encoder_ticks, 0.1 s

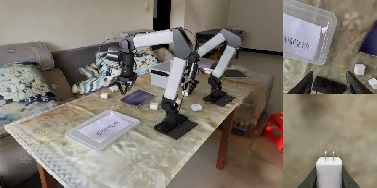R joints 11 71 29 -45 -18 -78, 159 -146 18, 1 31 -95, 100 -1 0, 41. L joints 25 78 68 -74 0 0, 217 331 150, 8 4 -100, 42 -91 -1, 65. Camera -533 988 553, 64 -66 -39, -71 -70 0
2174,2853,2381,1541,1845,1165,41,2328,2939,2816,1204,2045,2049,65

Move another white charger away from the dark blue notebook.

2172,2849,2372,1546,1831,1158,0,2328,2939,2816,1204,2045,2049,66
